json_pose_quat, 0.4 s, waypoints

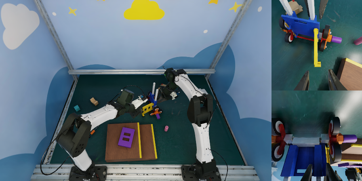R 418 -107 113, -13 49 -86, -97 -24 0, 27. L 342 16 117, 36 -60 -71, -87 -50 -1, 32. Camera -126 36 892, 63 1 -78, 0 -100 -1
{"right": {"position": [0.418, -0.107, 0.113], "rotation": [0.160, -0.760, 0.594, 0.209], "gripper": 0.027}, "left": {"position": [0.342, 0.016, 0.117], "rotation": [0.187, 0.801, -0.463, 0.330], "gripper": 0.032}}

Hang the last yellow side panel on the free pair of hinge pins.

{"right": {"position": [0.419, -0.107, 0.115], "rotation": [0.162, -0.760, 0.593, 0.208], "gripper": 0.028}, "left": {"position": [0.341, 0.025, 0.124], "rotation": [0.185, 0.802, -0.462, 0.329]}}
